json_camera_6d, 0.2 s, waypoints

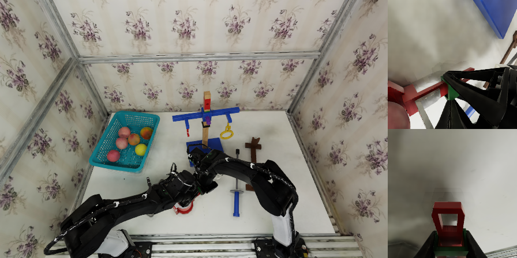R 33 280 914, -20 71 68, 60 64 -49, 34. L 11 277 880, 51 18 84, 61 -77 -21, 0. Camera 923, -1 -63 -78
{"right": {"position": [0.033, 0.280, 0.914], "rotation": [0.776, -0.308, 0.551, 0.599, 0.636, -0.487], "gripper": 0.034}, "left": {"position": [0.011, 0.277, 0.880], "rotation": [-0.609, -0.615, 0.501, 0.605, -0.768, -0.208], "gripper": 0.000}}

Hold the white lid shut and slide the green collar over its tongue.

{"right": {"position": [0.033, 0.284, 0.916], "rotation": [0.778, -0.297, 0.554, 0.597, 0.627, -0.501], "gripper": 0.028}, "left": {"position": [0.013, 0.273, 0.878], "rotation": [-0.604, -0.617, 0.503, 0.598, -0.769, -0.226], "gripper": 0.000}}
